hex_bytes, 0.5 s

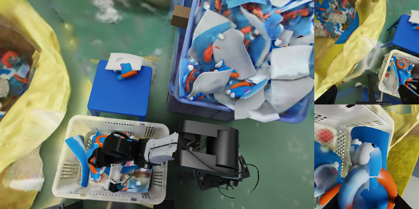R -136 749 71, -74 67 -10, -66 -74 -12, 66. L -431 424 118, -11 90 43, 96 -1 27, 95. Camera 1300, 11 92 38, 99 -11 0

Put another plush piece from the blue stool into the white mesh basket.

8145E2A1380480180BB92800800800800800800000
